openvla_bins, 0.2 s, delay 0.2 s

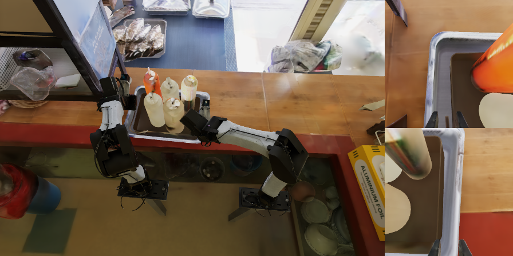R 46 -14 943, 1 -19 98, 100 9 1, 20. L -280 -128 989, 9 -21 97, 99 10 -8, 20. Camera 947, 1 -47 -88

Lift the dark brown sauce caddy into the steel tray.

128 128 128 128 128 128 55 128 128 127 128 128 129 55
